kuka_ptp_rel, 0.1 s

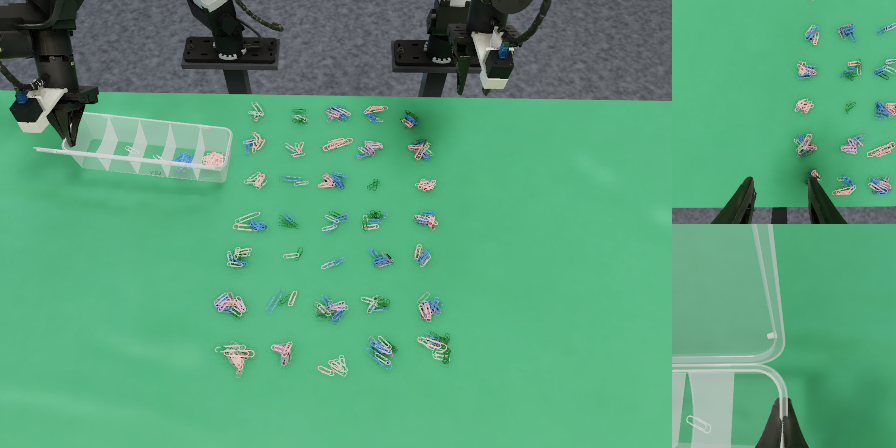R joints -45 95 63 -30 -23 -35, 323 -458 108, 59 -3 -81, -6 -100 -1, 2. L joints -2 73 72 -66 0 -2, 284 223 211, 39 -1 -92, 1 -100 1, 38. Camera 860 5 816, -47 0 -88, -1 100 1

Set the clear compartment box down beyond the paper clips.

R: PTP_REL {A1 -1.59, A2 2.64, A3 2.74, A4 -0.88, A5 -0.59, A6 -1.76}
R: GRIP(0.0)
L: GRIP(39.4)
